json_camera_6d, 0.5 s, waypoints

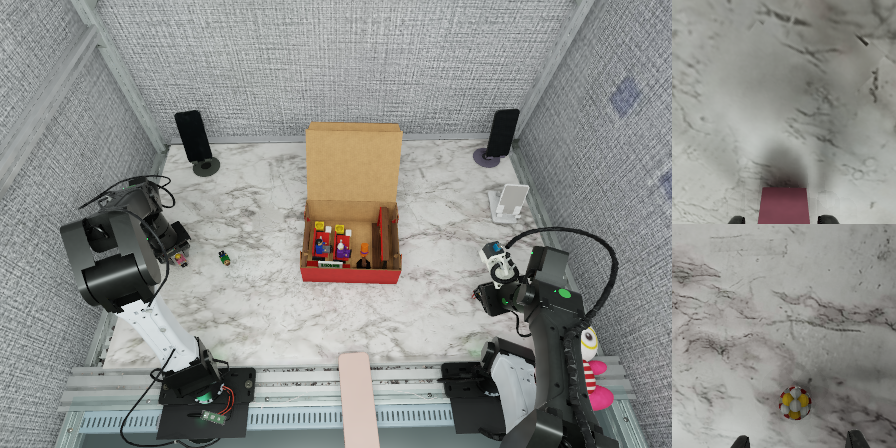R 348 155 837, -13 7 99, 96 -24 15, 40. L -408 86 939, 1 56 83, 77 -54 35, 32. Camera 856, 0 -55 -84
{"right": {"position": [0.348, 0.155, 0.837], "rotation": [-0.243, -0.969, 0.037, 0.961, -0.236, 0.146], "gripper": 0.040}, "left": {"position": [-0.408, 0.086, 0.939], "rotation": [-0.641, -0.636, 0.430, 0.767, -0.536, 0.352], "gripper": 0.032}}

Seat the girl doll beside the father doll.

{"right": {"position": [0.348, 0.155, 0.838], "rotation": [-0.243, -0.969, 0.041, 0.961, -0.235, 0.146], "gripper": 0.041}, "left": {"position": [-0.408, 0.086, 0.939], "rotation": [-0.652, -0.630, 0.422, 0.758, -0.548, 0.353], "gripper": 0.023}}
